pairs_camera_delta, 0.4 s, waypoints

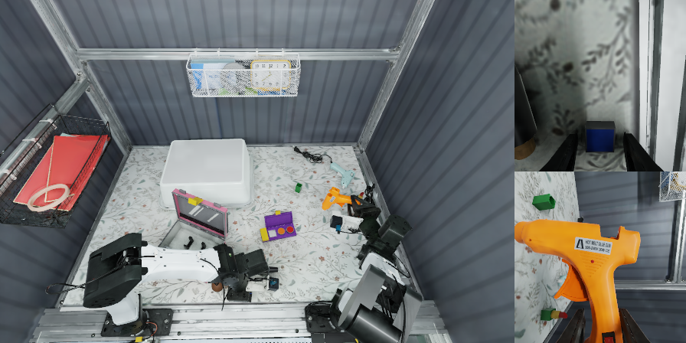R 323 103 828, -21 -64 74, 9 -76 -64, 29. L -35 383 788, 19 65 74, -9 76 -64, 42. Camera 867, -1 -64 -77

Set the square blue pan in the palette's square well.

R: position x=+0 y=-1 z=+0 rotation rx=-0.1 ry=+0.1 rz=+0.1 grip=-29 | L: position x=+1 y=+0 z=-1 rotation rx=-0.1 ry=+0.3 rz=-0.3 grip=-12
